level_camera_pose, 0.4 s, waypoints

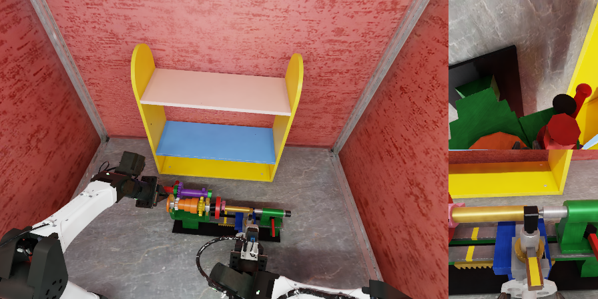R 97 734 273, 11 38 92, 99 -1 -12, 34. L -191 737 425, 46 83 32, 10 -41 91, 9. Camera 882, 2 75 66, 100 -3 0
R524683318511538592599499488034 L452684356546583532510459591009

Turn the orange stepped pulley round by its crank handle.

L452690355545587517511475596000
